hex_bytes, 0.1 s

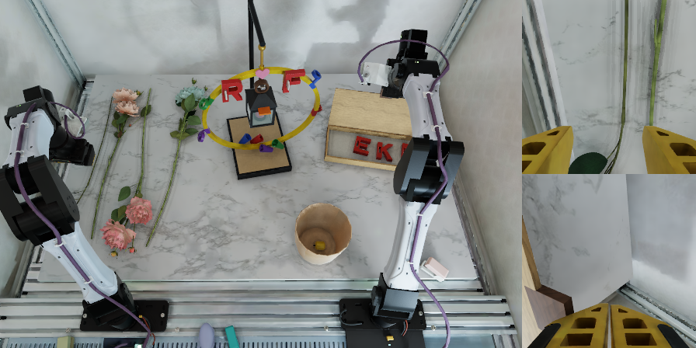R 373 784 759, 11 77 63, 13 -64 75, 0. L -482 851 532, -8 98 17, 99 9 -7, 43. Camera 950, 1 87 50, 100 -1 0

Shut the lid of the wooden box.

7FD7F17E3806802805FFF8008008008008008008A0
